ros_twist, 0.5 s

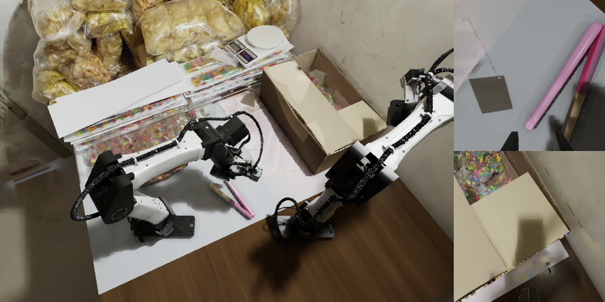R 254 -458 284, 53 -4 -85, -9 -100 -1, 0. L 144 -3 127, 0 -32 -95, -91 40 -13, 27. Camera -198 8 896, 48 2 -88, 1 -100 -1

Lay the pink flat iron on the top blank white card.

right_twist: {linear: {x: 0.000, y: 0.000, z: 0.000}, angular: {x: 0.00, y: 0.00, z: 0.00}}
right_gripper: {position: 0.000}
left_twist: {linear: {x: -0.070, y: 0.064, z: -0.111}, angular: {x: 0.10, y: -0.08, z: -0.24}}
left_gripper: {position: 0.033}
